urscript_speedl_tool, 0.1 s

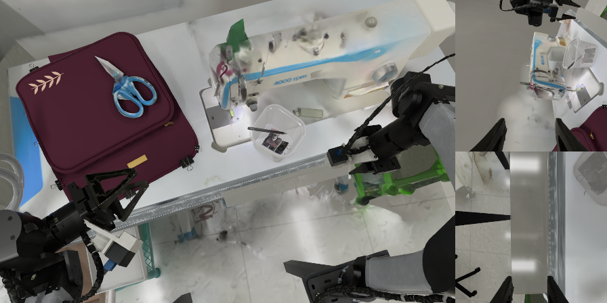R 269 669 186, -31 94 -12, -25 4 97, 36. L -165 513 114, 82 2 57, 9 98 -16, 54. Camera 751, -1 95 31, 100 1 0

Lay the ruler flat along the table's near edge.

speedl(in_tool([-0.011, 0.010, 0.034, -0.01, -0.03, -0.01]), a=5) # right
rq_move(201) # right
speedl(in_tool([0.030, 0.012, -0.014, 0.04, 0.01, 0.15]), a=5) # left
rq_move(108) # left
